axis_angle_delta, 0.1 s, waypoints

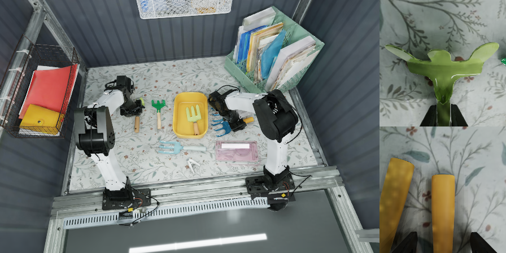R 297 -237 17, 9 -52 -85, -98 -19 2, 57. L 401 262 29, 21 -10 -97, -2 -100 10, 16. Camera -163 38 922, 46 -3 -89, -10 -99 -2

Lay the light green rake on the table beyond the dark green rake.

right position: 0.0 0.0 0.0; rotation: 0.02 -1.00 -0.01 0.2; gripper: 1.8
left position: 0.0 0.0 0.2; rotation: -0.89 0.01 -0.46 0.1; gripper: 2.8
